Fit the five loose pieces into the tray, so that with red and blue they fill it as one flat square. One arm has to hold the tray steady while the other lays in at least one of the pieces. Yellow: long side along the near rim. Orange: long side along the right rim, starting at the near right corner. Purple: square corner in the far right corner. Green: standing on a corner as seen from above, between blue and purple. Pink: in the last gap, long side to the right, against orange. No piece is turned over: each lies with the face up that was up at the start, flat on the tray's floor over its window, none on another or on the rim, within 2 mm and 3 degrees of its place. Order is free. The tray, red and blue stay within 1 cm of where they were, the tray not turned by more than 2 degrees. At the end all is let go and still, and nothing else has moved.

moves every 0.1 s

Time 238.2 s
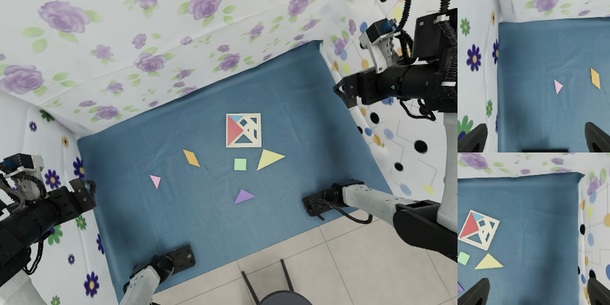C579 R575623316485587546594498535094 L411627251486590541593498537094

R489503497499500500490
R478505494498500500490
R466509490497500500484
R463511490497501499489
R472510493498504499495
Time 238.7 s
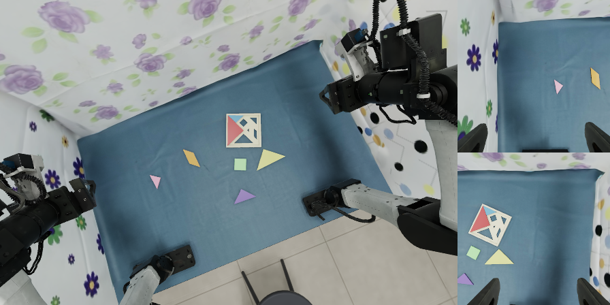C579 R564627312483589541592499540074 L411627251486590541593498537094

R473511495498505499490
R471513496498506498490
R466516495498505498494
R464518495498505498489
R465518495498506498489
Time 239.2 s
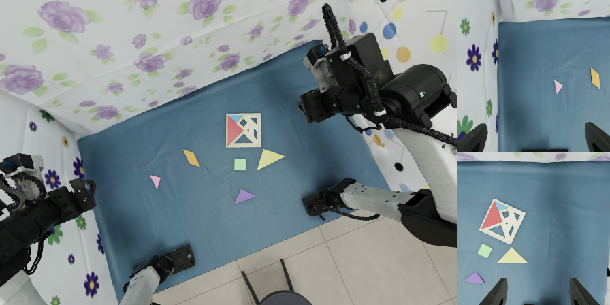C579 R550633307485592537591499541057 L411627251486590541593498537094

R464517496499506498494
R476512499500506499500
R477513499500505499500
R474514497499505499500
R465518494499503498500
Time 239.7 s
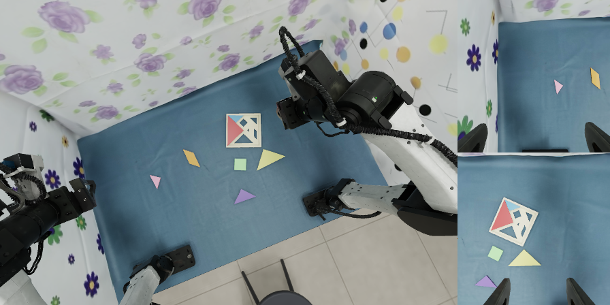C579 R537639304486593534592499540054 L411627251486590541593498537094

R474514496499503498500
R475514497500504499500
R473513497500504499500
R465518494499503498500
R473514497499503498500
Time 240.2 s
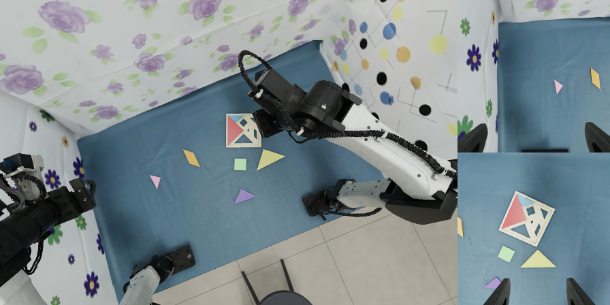C579 R525647300490595528591497541054 L411627251486590541593498537094

R473510498500503500500
R470506498501503501500
R462510495
R471508497
R472510497501502500500
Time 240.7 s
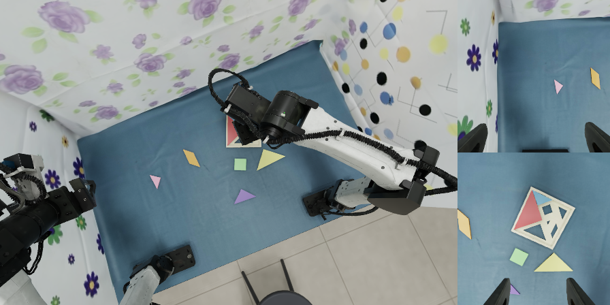C579 R515654297491596525591497541054 L411627251486590541593498537094

R470510497500503500500
R462514495500502499500
R471511495
R473512495500502499500
R472512495500502500500
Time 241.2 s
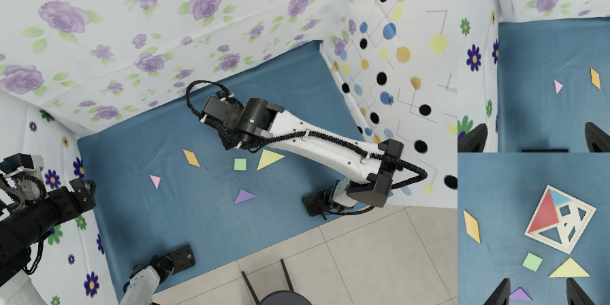C579 R504661295493597523591497541054 L411627251486590541593498537094

R464516494499502500500
R473514494
R473516493499501499500
R471516492498501499500
R463520490
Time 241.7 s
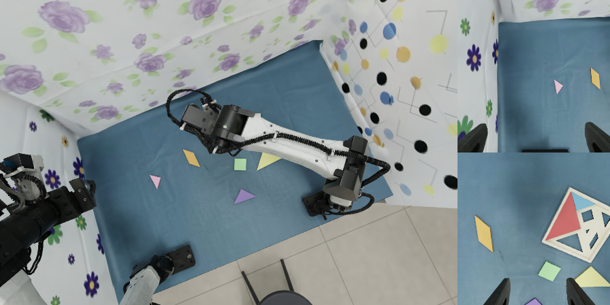C579 R493667293494597521591497540054 L411627251486590541593498537094

R474517490
R476520489497500498500
R474520490496501499500
R467524489496500498500
R479522488496500497500
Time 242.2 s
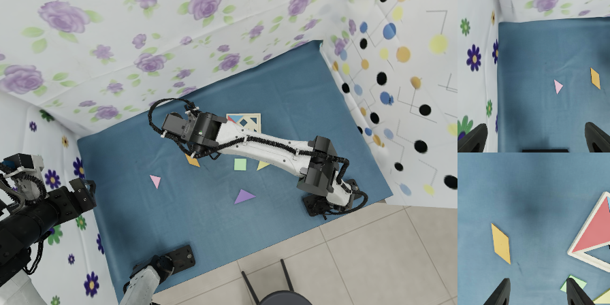C579 R480677291493598519591498541054 L411627251486590541593498537094

R481524486496500496500
R482525486495500496500
R477527487495500497500
R485526486495500495500
R493525486495500494500
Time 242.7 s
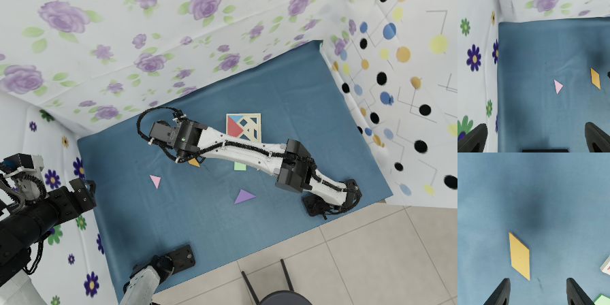C579 R470687288493599516591500542054 L411627251486590541593498537094

R496521488496500494500
R497519489497500495500
R497519489497500495500
R499518489497500494500
R499515490497500495500
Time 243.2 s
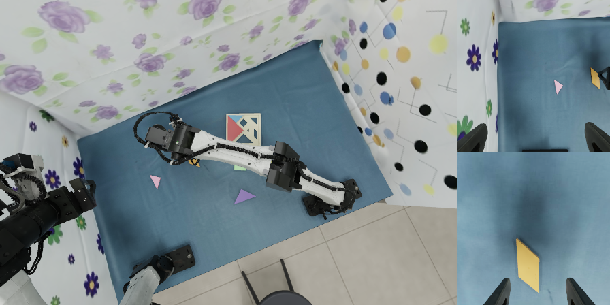C579 R466692287494599514591500542054 L411627251486590541593498537094

R502513490497500495500
R504513490497500494500
R503513490497500495500
R502514490497500495500
R505512490497500494500
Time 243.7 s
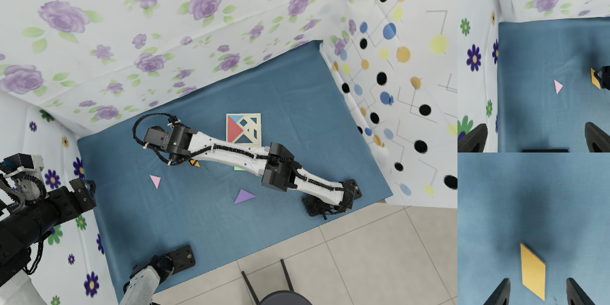C579 R464695287494599513591500542054 L411627251486590541593498537094

R505509491497500495500
R507507491498500495500
R508506491498500495500
R508506491498500495500
R508506491498500495500
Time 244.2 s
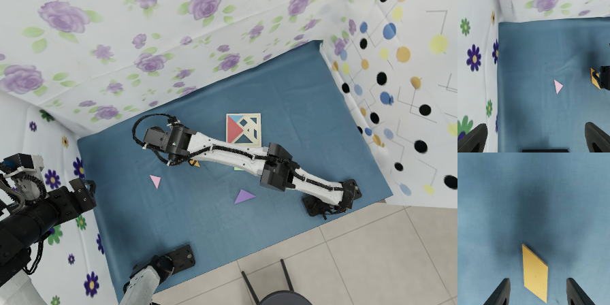C579 R464696286495599512591500542054 L411627251486590541593498537094

R507506492498500495500
R506505495499500496500
R504504498
hold
hold
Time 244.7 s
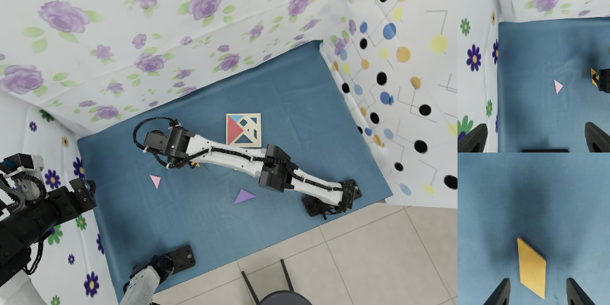C579 R466697284499599511591497542054 L411627251486590541593498537094

hold
R499504497500499500500
R498507495500498500500
R498509493500497500500
R497511494
R496511497
R494508500501498503500
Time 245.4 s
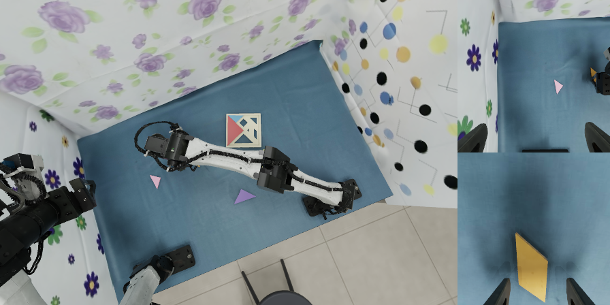C579 R467701282501599510590494544054 L411627251486590541593498537094

R494508501501498503500
R493504501501498504500
R492501502501499504500
R493501501501499504500
R494501501501499503500
R494501501501498503500
R494501501501498503500
R494501501501498503500
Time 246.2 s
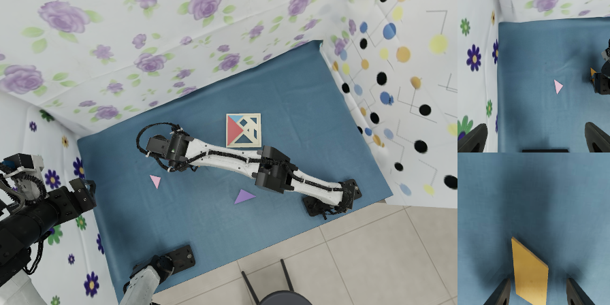C579 R467703282502599510590494544054 L411627251486590541593498537094

R494501501501499503500
R495501501501499503500
R496500501
R497500501
R497500501
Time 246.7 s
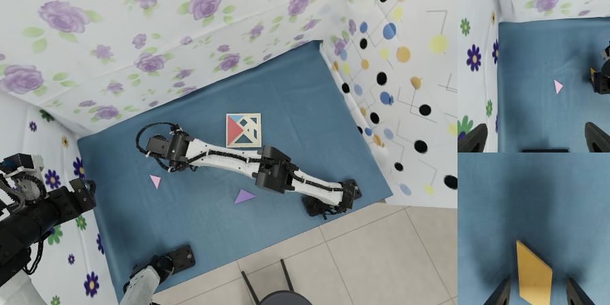C579 R466703282499599511590496544054 L411627251486590541593498537094

hold
hold
hold
hold
R501500500500499500469
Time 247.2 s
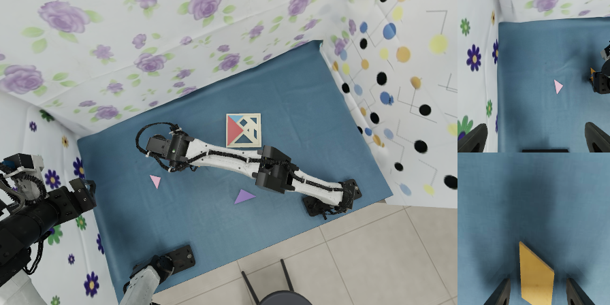C579 R465703282498599511590497544046 L411627251486590541593498537094

R501500500500499500469
R500500500500500500484
R500500500500500500495
R500500500500500500495
R501500500500500500495
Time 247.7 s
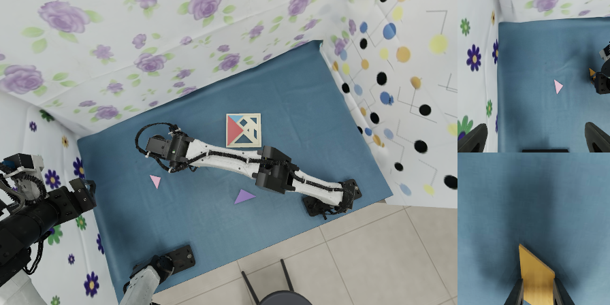C579 R464703282497599511589498545028 L411627251486590541593498537094

R501500500500500500505
hold
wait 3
R502495500500500498500
R504490499501500497500
R505482499
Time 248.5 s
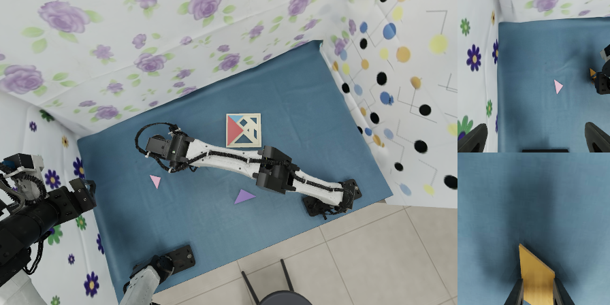C579 R464702282497599511589498545028 L411627251486590541593498537094

R508476498
R520473505501504498500
R530467511501508499500
R531463514501509501500
R526457521503511506500
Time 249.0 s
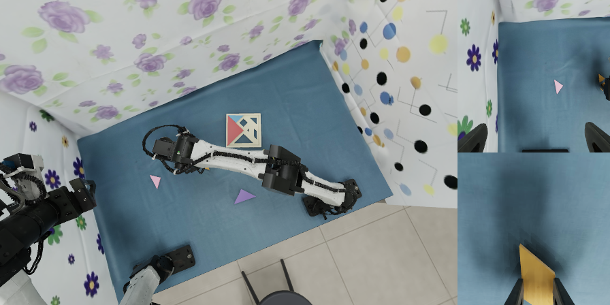C579 R475700280505599509589491544028 L411627251486590541593498537094

R526459528504513508500
R533464531503515506500
R522470527503513506500
R521473526504512506500
R525476524504512506500
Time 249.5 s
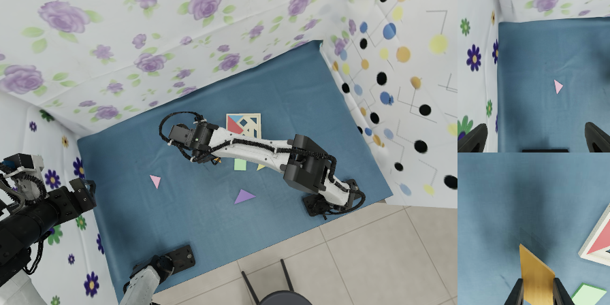C579 R487695286505599509594492533028 L411627251486590541593498537094

R535476525504514505500
R524474525504512506500
R523475527504513507500
R525479527504513506500
R536483526504514504500
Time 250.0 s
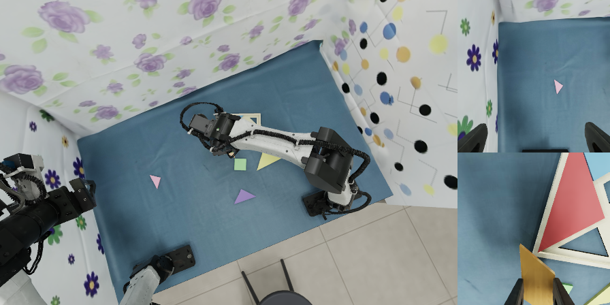C579 R501693292506600508597492521028 L411627251486590541593498537094

R526482524504512505500
R525483524504511505500
R526486525505512506500
R532489525504513505500
R526488523504511504500
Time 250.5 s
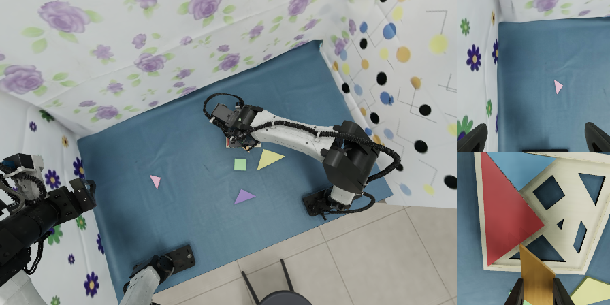C579 R514694297507599507599492510028 L411627251486590541593498537094

R518490522505510505500
R513493519505508505500
R513495517504508504500
R511493518504508504500
R508490517505507505500
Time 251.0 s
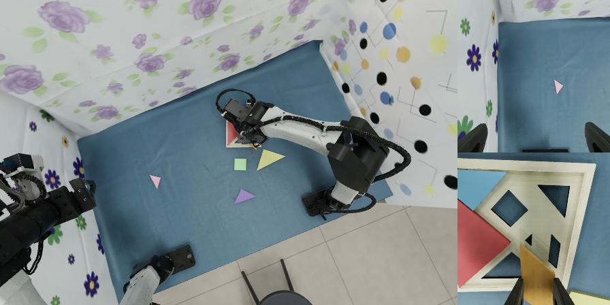C579 R522698301508600506600492502028 L411627251486590541593498537094

R506489515505507505500
R505488514505506504500
R504488515504506504500
R505489515504506504500
R507489514504506503500
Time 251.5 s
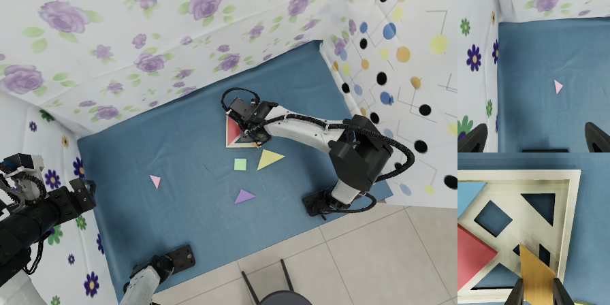C579 R524700302507600507600493499028 L411627251486590541593498537094

R505488512504505503500
R501485511504505503500
R499484512504504504500
R499484511504504504500
R500484511504504504500
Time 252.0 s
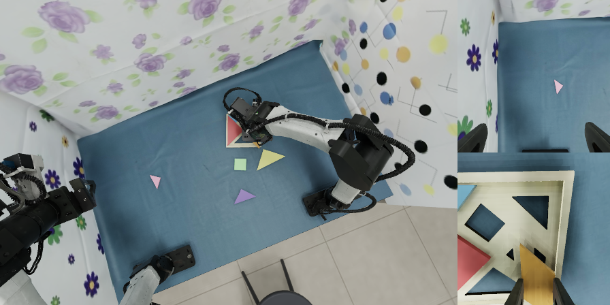C579 R525701303507600507600493498028 L411627251486590541593498537094

R500484511504504503500
R500486509503504503500
R500491506502503501500
R499495504
R499496503
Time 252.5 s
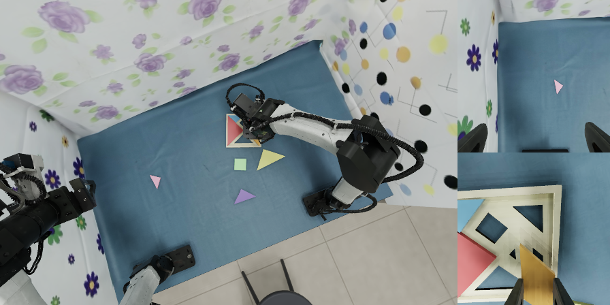C579 R525697305504599509600496494028 L411627251486590541593498537094

R499496502
R500498501
hold
hold
hold
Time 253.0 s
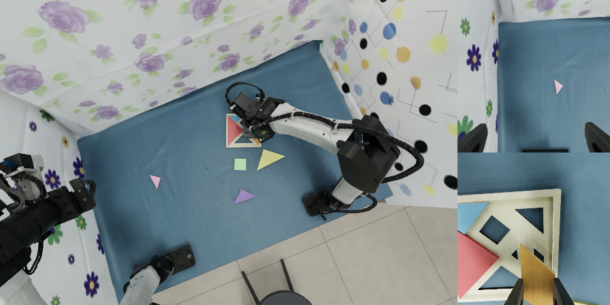C579 R525697306504599510600496494028 L411627251486590541593498537094

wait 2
R500503501500498500500
R501506502
R501509503500496500500
R502511504501495501500
R501513504501495501500
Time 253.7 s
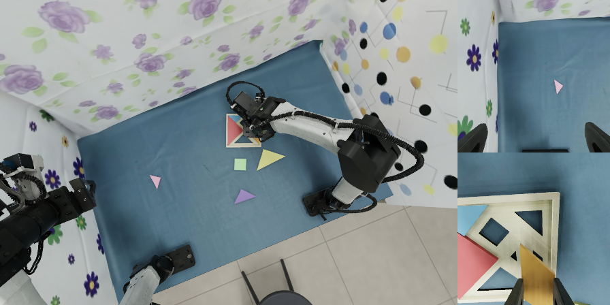C579 R525697306504599510600496495028 L411627251486590541593498537094

R501513502500496500500
R502512499500496500500
R502511499499497500500
R502511498
R502511498
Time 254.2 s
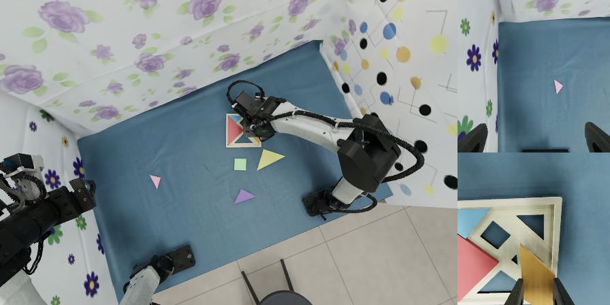C579 R525697307503599511600497496028 L411627251486590541593498537094

R502511498
R502510498
R501507499
R499505499
R499504499
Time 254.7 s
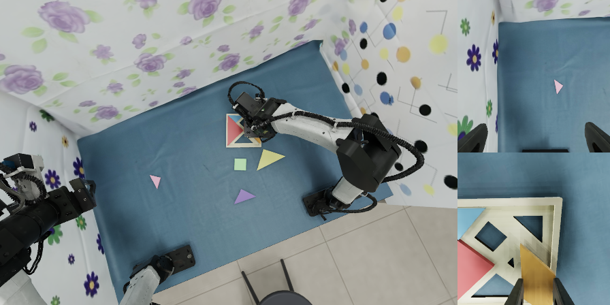C579 R526699307503599511600497498028 L411627251486590541593498537094

R500504498
R500504497
R501504497
R501503498
R500502498
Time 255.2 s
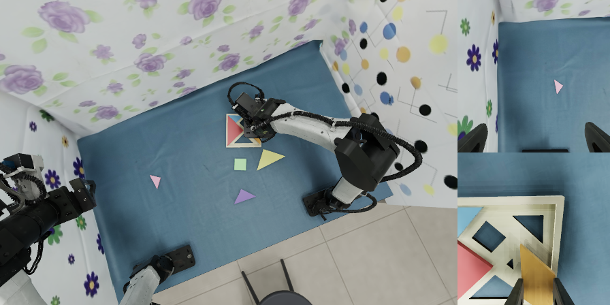C579 R526700307503599510600497498028 L411627251486590541593498537094

hold
hold
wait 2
R500499500501500500514
R500499500501500500508
hold
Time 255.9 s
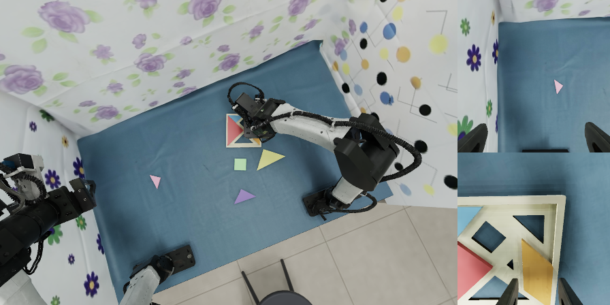C579 R526700307503599510600497498037 L411627251486590541593498537094

hold
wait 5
R500500501
R500502501
R500502501
hold
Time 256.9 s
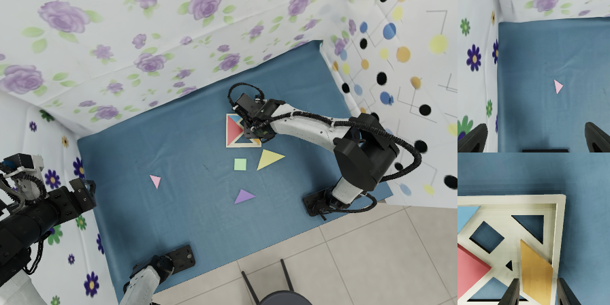C579 R526701306503599510600497498036 L411627251486590541593498537094

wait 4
R501495501
R501490501
R500482501
R500474501
R496470497499492500507
R493467493499485501508
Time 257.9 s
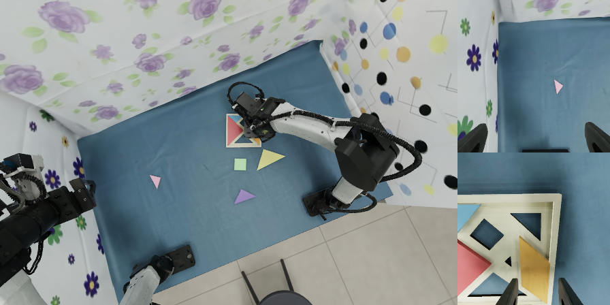C579 R526698306505599509600495500041 L411627251486590541593498537094

R491467487499478501512
R489469482498473501508
R485471478497470502512
R484473476497468502509
R484475475496468502512
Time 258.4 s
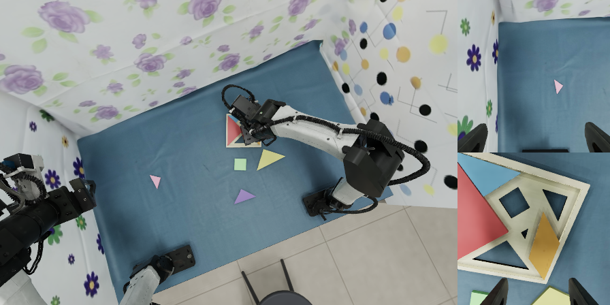C579 R524694301505599509595493529060 L411627251486590541593498537094

R483475474496468503508
R483477474496468503500
R483478474496469503500
R483480473496469503500
R482481473496469503500
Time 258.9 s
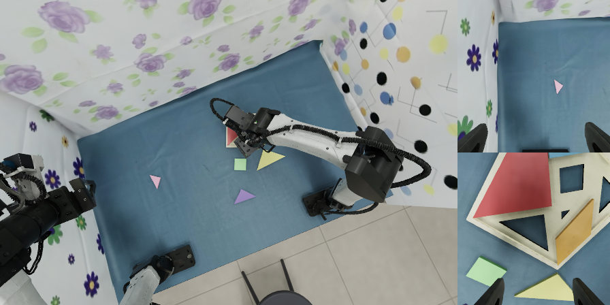C579 R521692292504600506579493561066 L411627251486590541593498537094

R483484473496468502500
R483486474496468502500
R483489474496469502500
R484493474496469501500
R485498475495469501500
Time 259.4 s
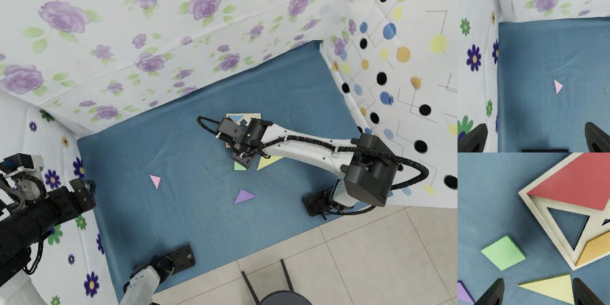C579 R517691285503600506553493585066 L411627251486590541593498537094

R486502476495469500500
R488507479495470499500
R489510482495473499500
R489510485496477500500
R490506489496483501500
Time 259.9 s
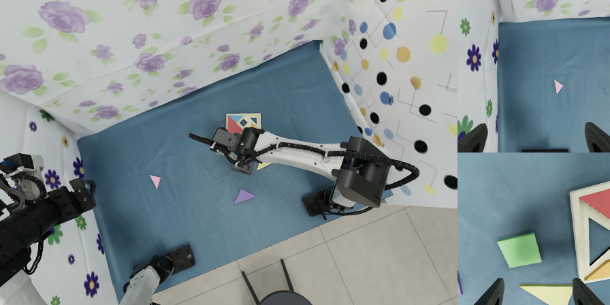C579 R515694280505600506525493597066 L411627251486590541593498537094

R490506489496485502500
R492508490496486501500
R492510489496486501500
R494511488496486500500
R495512488496485500500
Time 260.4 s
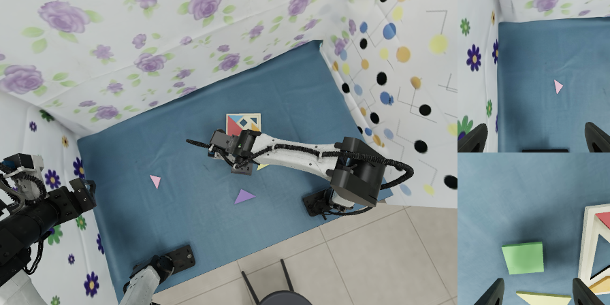C579 R513697279504600506512493599066 L411627251486590541593498537094

R496509489496488500500
R496507490496491500500
R496504491496494500500
R497503491496496500500
R497503491496496500500
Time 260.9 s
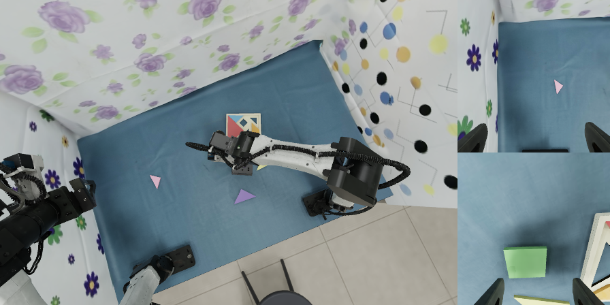C579 R513698279504600506506493600066 L411627251486590541593498537094

R497503491496497500500
R497502492496497500500
R498501494497498500500
R498499497
R498498499
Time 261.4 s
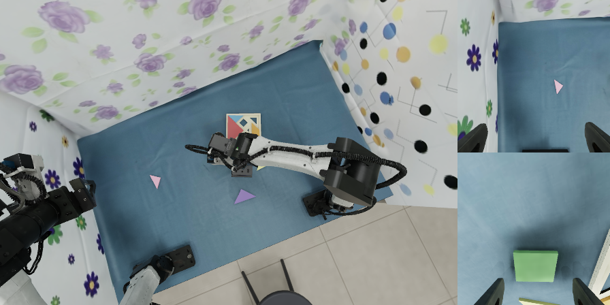C579 R513699277505600503503497600066 L411627251486590541593498537094

R499498500
R499498500
R499498500
R499498500
hold
hold
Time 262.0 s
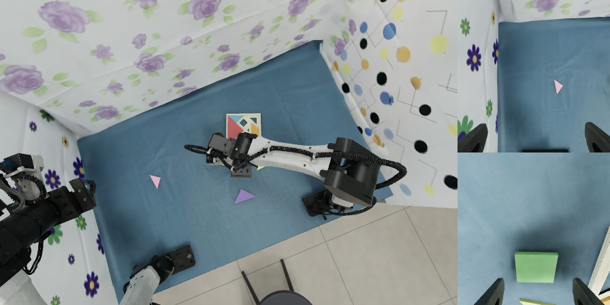C579 R512699277504600503503497600066 L411627251486590541593498537094

hold
hold
hold
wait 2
R500503500
R499506500
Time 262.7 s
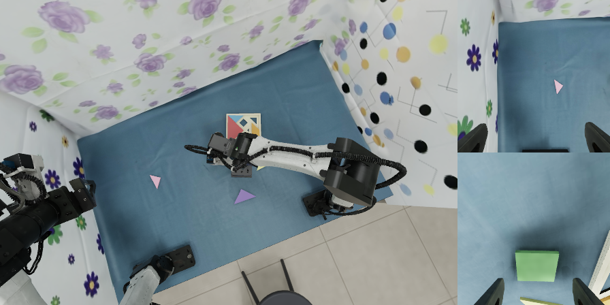C579 R513699276505600503502497600066 L411627251486590541593498537094

R499509499
R499509499
R498509500
R498509501
R498509501
